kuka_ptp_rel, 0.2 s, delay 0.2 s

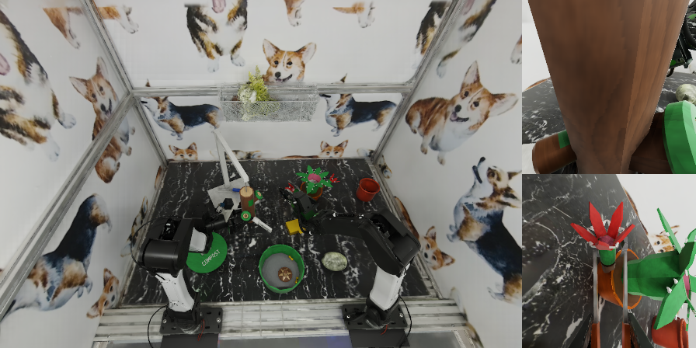R joints 36 106 56 7 38 -32, 423 -124 84, 83 -16 -54, 39 -55 74, 29. L joints -6 104 29 65 63 8, 336 118 134, 36 -93 -7, -93 -36 0, 50. Camera -129 70 893, 66 -1 -75, -2 -100 -1

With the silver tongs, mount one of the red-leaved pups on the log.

R: PTP_REL {A1 0.07, A2 0.01, A3 0.24, A4 -0.46, A5 0.10, A6 0.41}
R: GRIP(29.1)
L: GRIP(39.4)
